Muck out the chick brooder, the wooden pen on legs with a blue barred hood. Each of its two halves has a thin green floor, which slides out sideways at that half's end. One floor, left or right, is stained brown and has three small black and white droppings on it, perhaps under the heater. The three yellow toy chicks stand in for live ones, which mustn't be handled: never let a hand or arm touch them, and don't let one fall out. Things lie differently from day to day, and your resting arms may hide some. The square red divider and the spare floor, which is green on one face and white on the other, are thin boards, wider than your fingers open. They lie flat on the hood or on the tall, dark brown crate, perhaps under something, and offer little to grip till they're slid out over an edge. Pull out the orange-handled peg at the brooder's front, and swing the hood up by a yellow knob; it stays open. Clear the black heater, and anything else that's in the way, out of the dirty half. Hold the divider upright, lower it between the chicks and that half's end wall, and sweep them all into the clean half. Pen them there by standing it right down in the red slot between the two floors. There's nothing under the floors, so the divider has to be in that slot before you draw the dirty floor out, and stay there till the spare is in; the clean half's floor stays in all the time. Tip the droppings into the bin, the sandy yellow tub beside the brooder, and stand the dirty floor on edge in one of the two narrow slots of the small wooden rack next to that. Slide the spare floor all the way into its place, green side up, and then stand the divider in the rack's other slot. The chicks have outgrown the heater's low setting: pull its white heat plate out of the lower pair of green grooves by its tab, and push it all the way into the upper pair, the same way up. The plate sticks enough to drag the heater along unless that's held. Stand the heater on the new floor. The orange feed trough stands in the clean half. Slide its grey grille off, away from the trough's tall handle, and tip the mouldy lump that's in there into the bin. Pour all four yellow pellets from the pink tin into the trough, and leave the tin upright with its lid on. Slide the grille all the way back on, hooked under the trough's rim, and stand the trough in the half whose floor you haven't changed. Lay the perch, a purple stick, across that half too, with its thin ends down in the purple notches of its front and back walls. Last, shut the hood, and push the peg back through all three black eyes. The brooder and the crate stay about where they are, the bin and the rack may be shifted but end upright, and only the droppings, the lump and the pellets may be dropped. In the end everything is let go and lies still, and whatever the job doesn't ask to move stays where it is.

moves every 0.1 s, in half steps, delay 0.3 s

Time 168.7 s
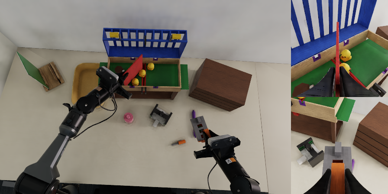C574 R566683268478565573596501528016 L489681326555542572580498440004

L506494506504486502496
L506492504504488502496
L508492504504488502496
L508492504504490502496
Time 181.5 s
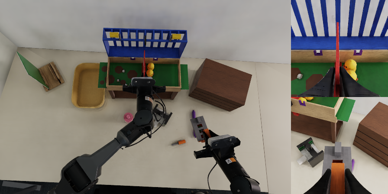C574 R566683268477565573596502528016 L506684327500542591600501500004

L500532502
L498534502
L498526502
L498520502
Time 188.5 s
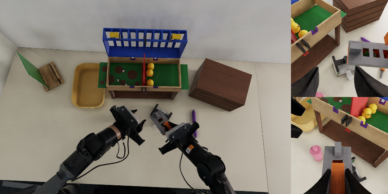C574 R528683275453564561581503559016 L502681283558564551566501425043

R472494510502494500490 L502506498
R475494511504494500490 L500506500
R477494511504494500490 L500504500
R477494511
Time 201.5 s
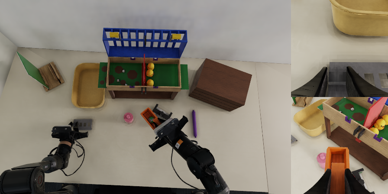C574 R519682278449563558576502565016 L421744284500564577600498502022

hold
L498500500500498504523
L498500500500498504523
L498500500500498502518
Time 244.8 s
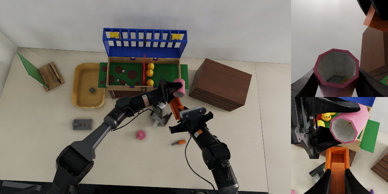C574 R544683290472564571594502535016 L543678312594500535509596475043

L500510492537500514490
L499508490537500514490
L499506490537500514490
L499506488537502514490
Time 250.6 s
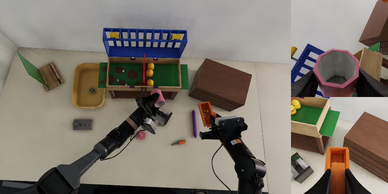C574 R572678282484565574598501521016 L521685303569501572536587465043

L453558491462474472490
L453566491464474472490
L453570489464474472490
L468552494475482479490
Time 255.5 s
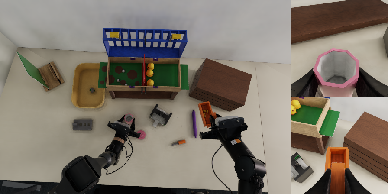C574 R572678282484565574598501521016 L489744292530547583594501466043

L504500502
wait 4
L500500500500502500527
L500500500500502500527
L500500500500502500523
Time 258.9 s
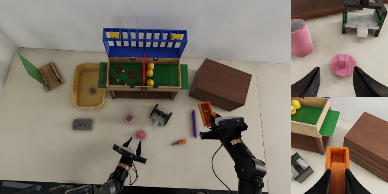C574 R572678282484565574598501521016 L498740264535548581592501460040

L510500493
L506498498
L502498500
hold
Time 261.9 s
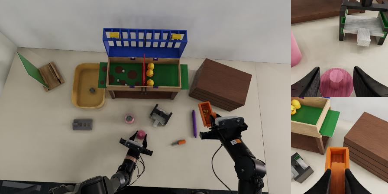C574 R572678282484565574598501521016 L505745272533545583593500463040

hold
hold
L500500500502500500495
L500500500502500500495
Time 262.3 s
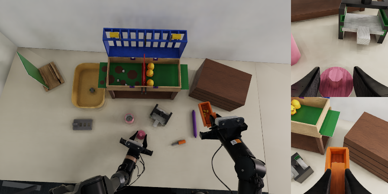C574 R572678282484565574598501521016 L505745272533546582593500462040

L500500500502500500490
L500498500502500500490
L500496500502500500490
L500496502502500500490
L500498502502500500490
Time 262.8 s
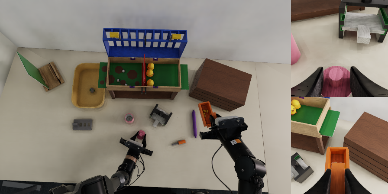C574 R572678282484565574598501521016 L505746272533546582593501462027

L500498502500500500490
L500498500500500500492
L500500500500500500492
L500500500500500498495
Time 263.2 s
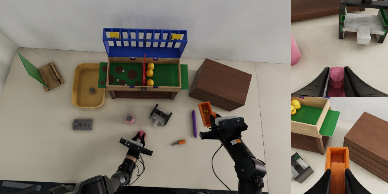C574 R572678282484565574598501521016 L505745272533546582593501462016

L500500500500500498505
L500470498
L498440498
L496448498
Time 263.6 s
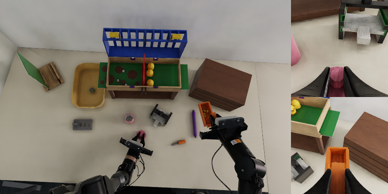C574 R572678282484565574598501521016 L505745272534546582592501462015

L492474498
L462482506496496504500
L437472517496494504500
L417458527496492504500
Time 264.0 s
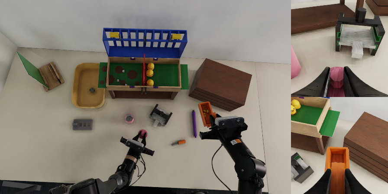C574 R572678282484565574598501521016 L506737273535543583592499461015

L413454529496492504500
L417452525498496504500
L417454525498498504500
L445472513
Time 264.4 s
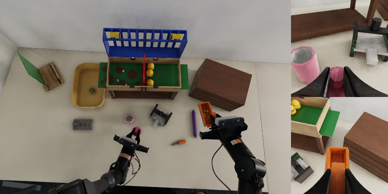C574 R572678282484565574598501521016 L497731276531544584594499465015

L472490504
L492504494
L498508492
L498506492
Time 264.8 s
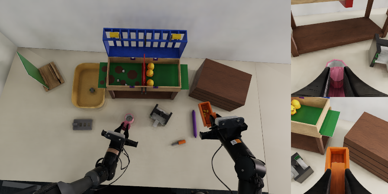C574 R572678282484565574598501521016 L486724281529544585595499468015

L498506492
L498506494
L498504496
hold
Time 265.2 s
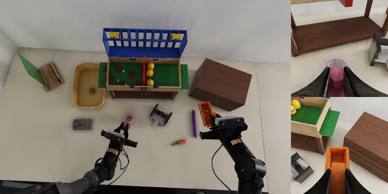C574 R572678282484565574598501521016 L485724281529544585595500468015

hold
hold
hold
L509502526
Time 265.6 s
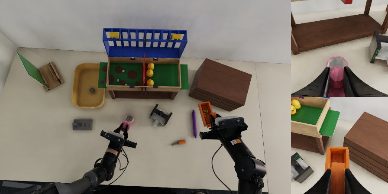C574 R572678282484565574598501521016 L485724280529545584594500467015

L517506551
L516506545
L519506547
L519508547
L521508549
L514506535
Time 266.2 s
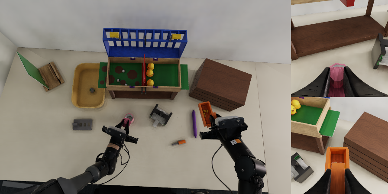C574 R572678282484565574598501521016 L486725286529546584594501467015

L509504520
L507502510
L504502508
L504500506
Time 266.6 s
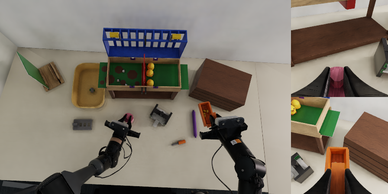C574 R572678282484565574598501521016 L489726291530546584594502466015

L502500506
hold
L500510502
L500518500
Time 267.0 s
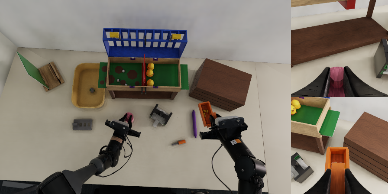C574 R572678282484565574598501521016 L489726292530546584594501466015

L500514500
L500512502
L498510502
L498510502
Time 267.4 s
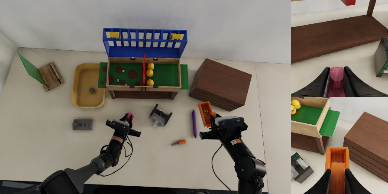C574 R572678282484565574598501521016 L490729292530547583594500466015

L498510500
L496512500
L496514500
L496510498
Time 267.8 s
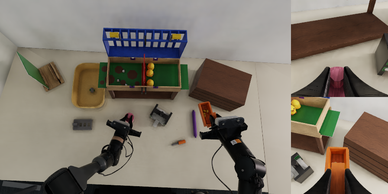C574 R572678282484565574598501521016 L490731292530547583594500466015

L496504498
L494504496
L494504496
L494504496
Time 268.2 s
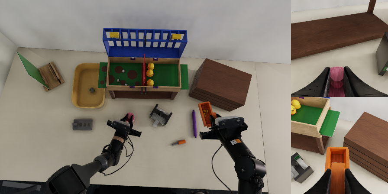C574 R572678282484565574598501521016 L490732293530546584594500466015

L494504496
L496504496
L496504496
L496504498
L498504498
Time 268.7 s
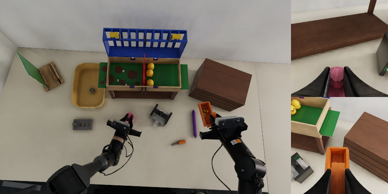C574 R572678282484565574598501521016 L490732293530545584594500467015

hold
hold
hold
hold
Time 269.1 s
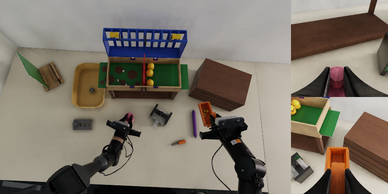C574 R572678282484565574598501521016 L489732293530545584594500467015

hold
hold
L500502500500500500524
L498502500500500500524
L500500500500500500515
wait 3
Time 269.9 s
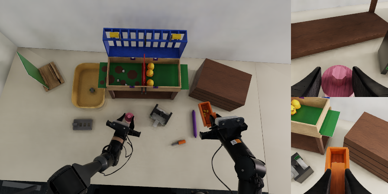C574 R572678282484565574598501521016 L489733293529545584594501467038

hold
L495484482
L490470466
L487458453
L485448451
L490460466
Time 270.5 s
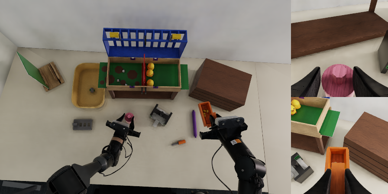C574 R572678282484565574598501521016 L488733291529546584594501467039

L495476484
L470494492500494500500
L441502491496490500500
L421504490494486500500
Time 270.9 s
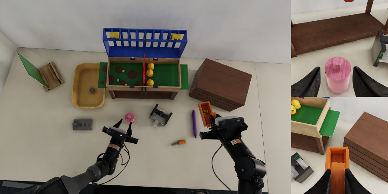C574 R572678282484565574598501521016 L486727284529546584594501467039

L413504493494484498500
L413506493494486496500
L415506493494486496500
L448500497498492496500
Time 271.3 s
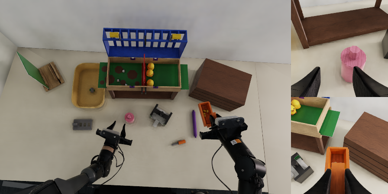C574 R572678282484565574598501521016 L477729282524549584596502471039

L448500495498492498500
L438502495496490498500
L423504492494488498500
L417508490494486498500
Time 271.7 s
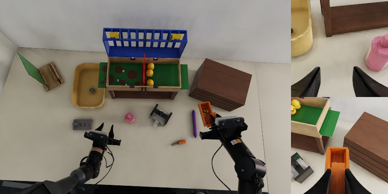C574 R572678282484565574598501521016 L464731281518553583598501479039

L419508490494488498500
L419508492496488498500
L419508492496488498500
L419508492496488498500
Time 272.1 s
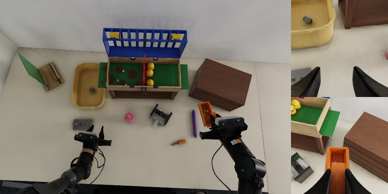C574 R572678282484565574598501521016 L451733279511557581599501486039

L425506492496490500500
L450502495498494500500
L460500496498496500500
L464500498498496498500
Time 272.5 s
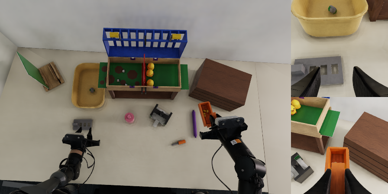C574 R572678282484565574598501521016 L434736276504561579600500495039

L464500498498494498500
L470500500
L474498501500496500500
L480498501
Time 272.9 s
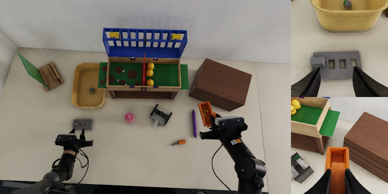C574 R572678282484565574598501521016 L428738275501564577600500498039

L482498501
L482498501502498500500
L484498501
L484498501500498500500
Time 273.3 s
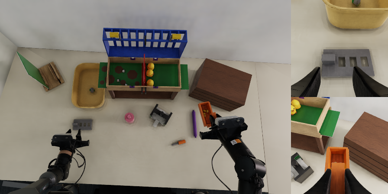C574 R572678282484565574598501521016 L424738275500564577600500501039

L490496503
L494496504
L498494506
L498492506
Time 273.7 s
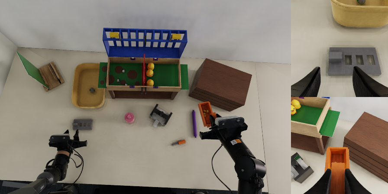C574 R572678282484565574598501521016 L421739274499565576600500501039

L498492506
L498492506
L498492508
L500494506
L500494506
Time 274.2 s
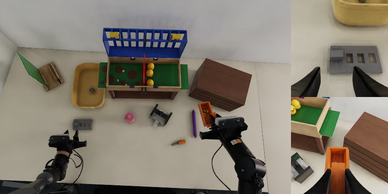C574 R572678282484565574598501521016 L421739274499566575600500501039

L500494506
L500496504
hold
hold
hold
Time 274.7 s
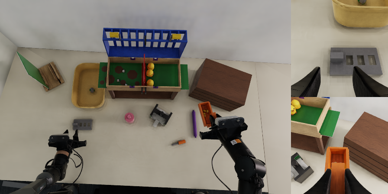C574 R572678282484565574598501521016 L421738274499565576600500502039

L499508518
L498516532
L498520540502498500500
L500514532
L499512526
L499514520
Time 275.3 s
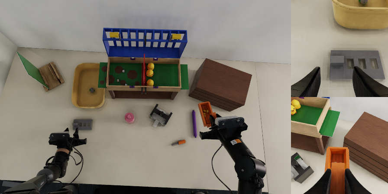C574 R572678282484565574598501521016 L421740277499565576600500502039

L501514518
L501514516
L499512516
L499512516
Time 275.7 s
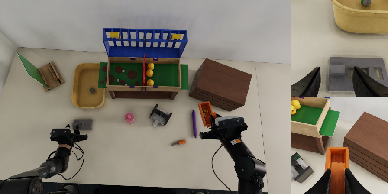C574 R572678282484565574598501521016 L421742282499565576600499503039

L499512516
L501508510
L500506506
hold
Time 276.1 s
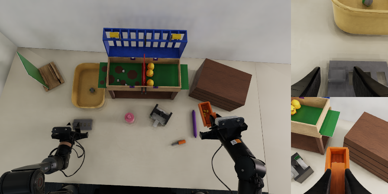C574 R572678282484565574598501521016 L421744284499565576600499503039

hold
hold
hold
hold
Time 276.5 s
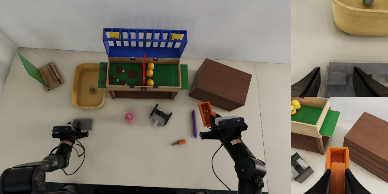C574 R572678282484565574598501521016 L421745285499565576600499503039

hold
hold
hold
L500500500500500500460
